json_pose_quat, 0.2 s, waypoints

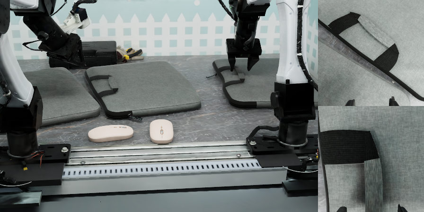R 422 -289 60, 40 -4 -92, -10 -100 1, 46. L 266 207 142, 50 -41 -76, -64 -77 0, 33. Camera -865 74 502, 91 -7 -40, -8 -100 0
{"right": {"position": [0.422, -0.289, 0.060], "rotation": [0.013, 0.978, -0.046, 0.203], "gripper": 0.046}, "left": {"position": [0.266, 0.207, 0.142], "rotation": [0.116, 0.882, -0.319, 0.326], "gripper": 0.033}}

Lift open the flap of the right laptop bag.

{"right": {"position": [0.412, -0.289, 0.034], "rotation": [0.015, 0.981, -0.045, 0.187], "gripper": 0.045}, "left": {"rotation": [0.116, 0.882, -0.320, 0.326], "gripper": 0.034}}
